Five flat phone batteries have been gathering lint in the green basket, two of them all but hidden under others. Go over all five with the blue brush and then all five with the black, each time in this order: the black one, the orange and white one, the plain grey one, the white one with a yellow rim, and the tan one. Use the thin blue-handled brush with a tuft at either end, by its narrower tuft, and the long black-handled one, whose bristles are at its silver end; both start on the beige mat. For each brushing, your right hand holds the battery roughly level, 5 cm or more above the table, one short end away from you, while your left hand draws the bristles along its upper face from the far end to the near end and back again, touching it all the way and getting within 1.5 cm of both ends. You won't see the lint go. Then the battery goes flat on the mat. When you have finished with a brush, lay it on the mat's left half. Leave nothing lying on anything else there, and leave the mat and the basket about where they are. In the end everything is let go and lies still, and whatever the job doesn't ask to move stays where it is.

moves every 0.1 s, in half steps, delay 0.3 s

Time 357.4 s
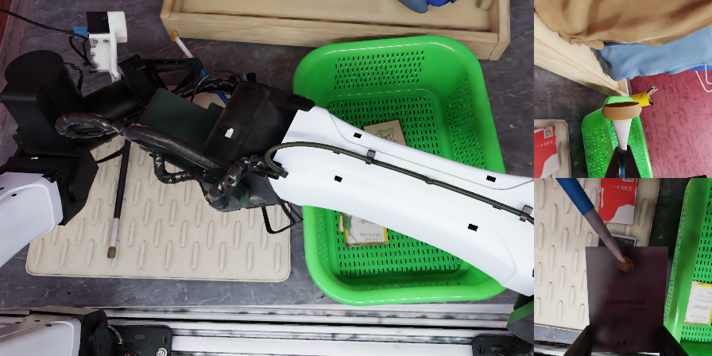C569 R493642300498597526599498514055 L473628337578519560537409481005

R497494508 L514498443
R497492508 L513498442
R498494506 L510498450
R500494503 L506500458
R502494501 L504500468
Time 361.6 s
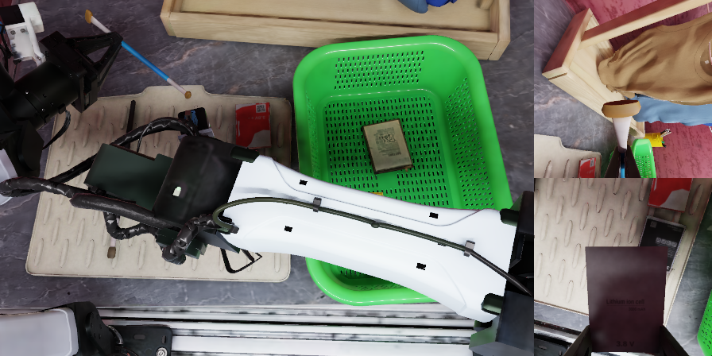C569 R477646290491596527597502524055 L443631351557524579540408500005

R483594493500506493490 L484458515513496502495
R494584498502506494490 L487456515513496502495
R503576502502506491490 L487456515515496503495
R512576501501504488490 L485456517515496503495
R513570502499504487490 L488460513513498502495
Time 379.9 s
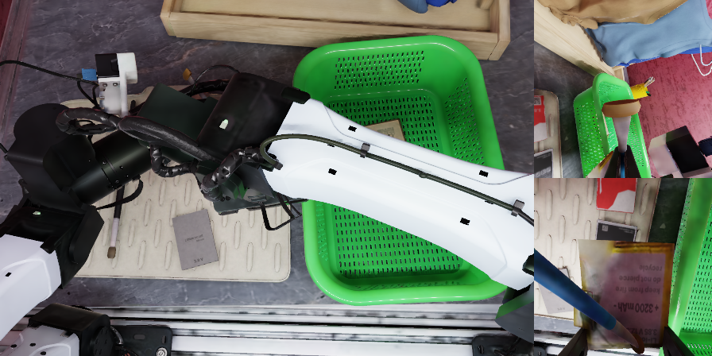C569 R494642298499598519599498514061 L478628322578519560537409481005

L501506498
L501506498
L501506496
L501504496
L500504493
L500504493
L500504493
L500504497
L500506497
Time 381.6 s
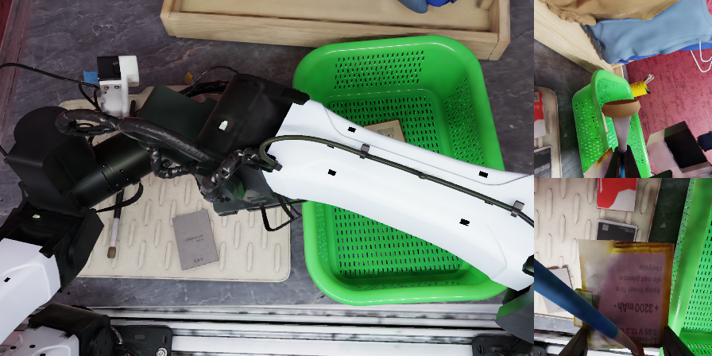C569 R493642298499598519599498515061 L479628321578519559537409480005

L499504502
L498502503
L498500506
L498500513
L495502521
L493500540
L489494556
L484492573
L478490583509492502495
R499500492 L472488591512488504495
R501502486494498498490 L468486601516484505495
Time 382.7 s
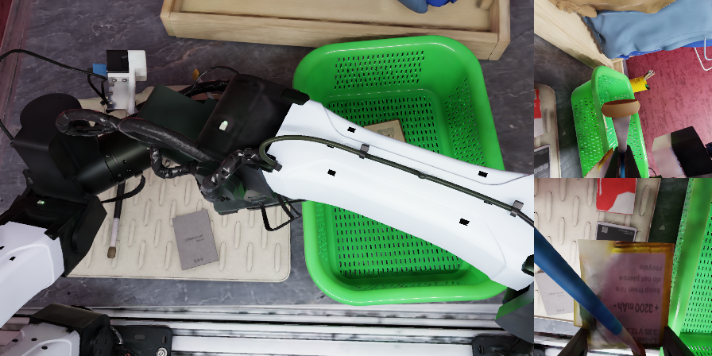C569 R494642299499598520599498514061 L480630323582521554534408483005

R503502482494498498490 L461482610520480507495
R504502481492498497490 L459478616522478507495
R505502484494498498490 L432464609524468508495
R505502486 L408452598526462509495
R502502497500492497490 L372446587523452509495
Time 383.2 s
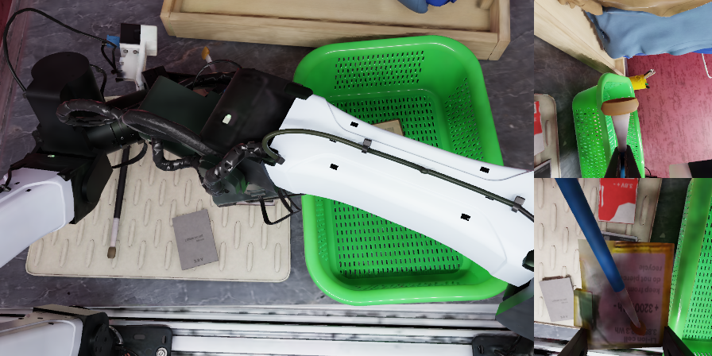C569 R493642301498598522599499513061 L481633334585522548531406488005

R500504507500488497490 L354442581521448508495
R491512518501472498490 L360440569520450507495
R482520524501456498490 L379428557522458504495
R467534531501438498490 L413420548523470502495
R458546536500426500490 L434420543526476502495
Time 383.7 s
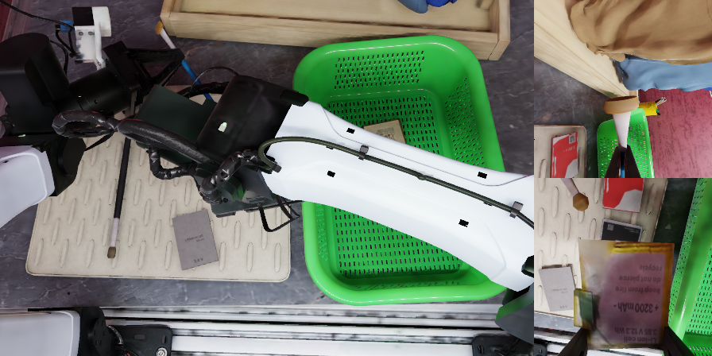C569 R492642298498598519598499519061 L463634346572526564538408495005

R452558544500418500490 L457424535524484501495
R450566548500414497490 L467426531524486501495
R446570547500412497490 L473426530524488501495
R442570545500410500490 L473426530524488501495
R444576543499414502490 L473426530524488501495
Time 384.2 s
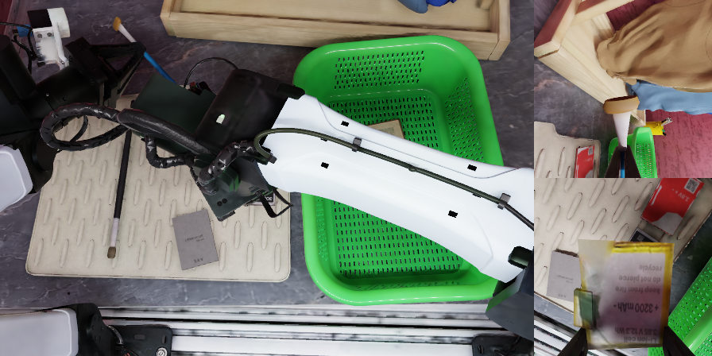C569 R487644301490598517583499555061 L451634349563528572540408501005

R445582544497420500490 L473426530524488501495
R451594543497438500490 L477432528524490501495
R457604538498454499490 L486448519520494500496
R474598525497472498490 L493470512513496499496
R483586520497484500490 L496486505
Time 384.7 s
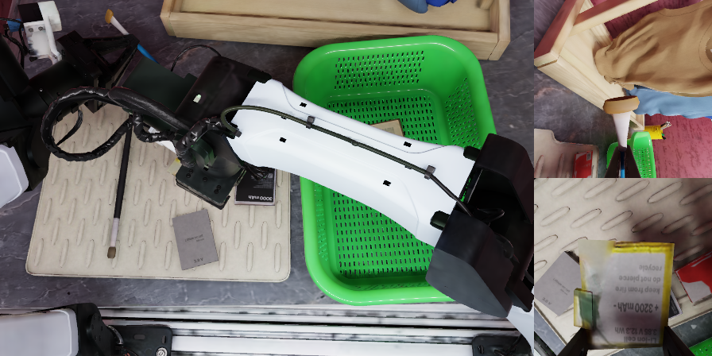C569 R476654308483598510546499589061 L449630351561525575540409498005

R489566519498492503490 L499494502
R494556515
R501556513
R505556511494500498490
R505548511494502498490
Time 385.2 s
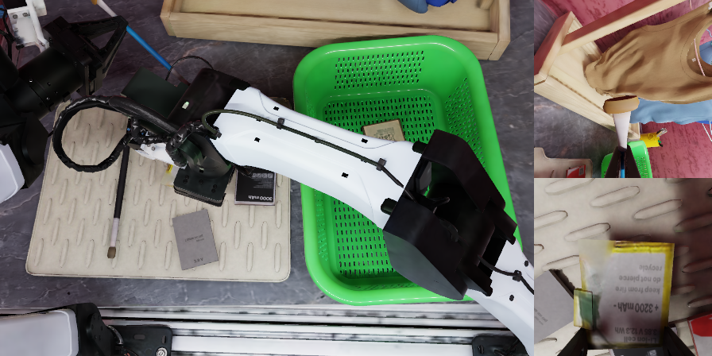C569 R471664310482598508530498595061 L448625353559520578540409493005

R505546511494502498490
R507546510494502498490
R507546510494502498490
R507546510492502497490
R508544509494502495490
R508534506495502496490
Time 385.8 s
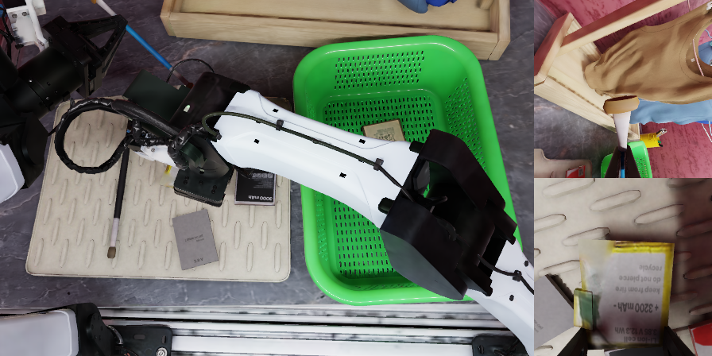C569 R471666311480598508530498595061 L448624353559519579540409492005

R504514501
hold
hold
hold
hold
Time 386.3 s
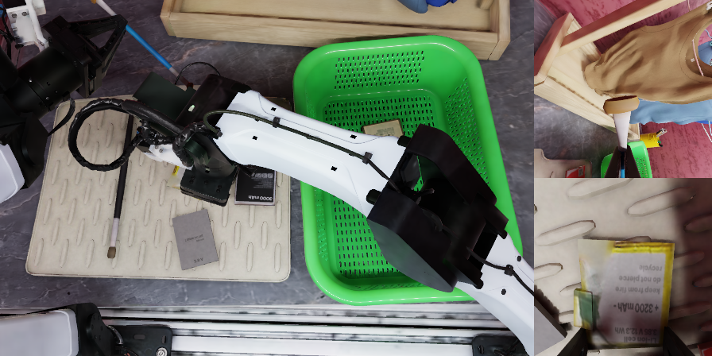C569 R472671312482598505531500595061 L448624353559519579540409492005

R500498497500500500515
R500498497500500500515
R500496497500500500512
R500498503
R502498504
R502498504
R502498504
